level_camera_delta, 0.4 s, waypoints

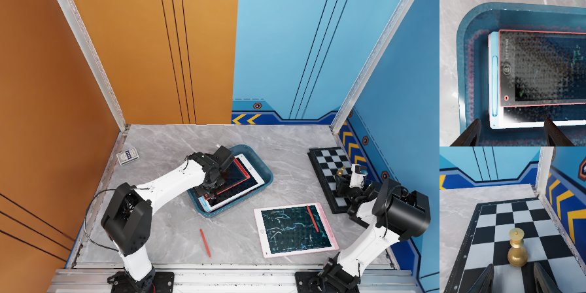R 534 820 518, -1 31 95, 100 6 -1, 45. L -48 757 437, -8 94 34, 86 -11 50, 70. Camera 875, 0 77 64, 100 0 0

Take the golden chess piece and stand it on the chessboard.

R504441472509500494501 L500500500500500500501
